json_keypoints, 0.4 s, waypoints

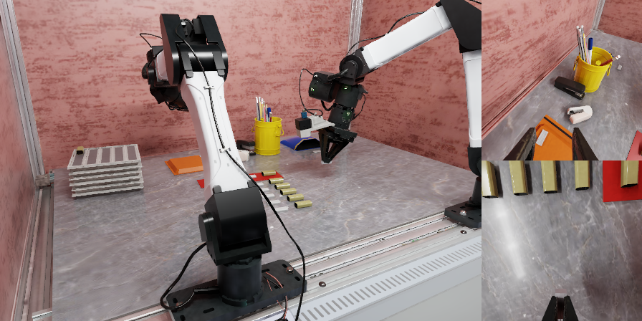R 310 -109 69, 6 26 -96, 97 -22 0, 9. L 580 137 185, 50 -77 -39, -84 -54 0, 37. Camera -370 485 360, 85 -42 -32, -44 -90 0
{"right": {"points": [302.9, -139.7, 184.8, 295.9, -105.8, 69.0, 323.7, -112.2, 69.0]}, "left": {"points": [520.6, 229.5, 232.8, 556.4, 121.4, 185.4, 604.1, 152.1, 185.6]}}

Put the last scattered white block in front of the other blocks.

{"right": {"points": [247.2, 23.5, 174.5, 242.1, 55.1, 58.3, 264.4, 50.6, 58.3]}, "left": {"points": [520.5, 229.5, 232.9, 555.8, 121.1, 185.5, 604.7, 152.5, 185.7]}}
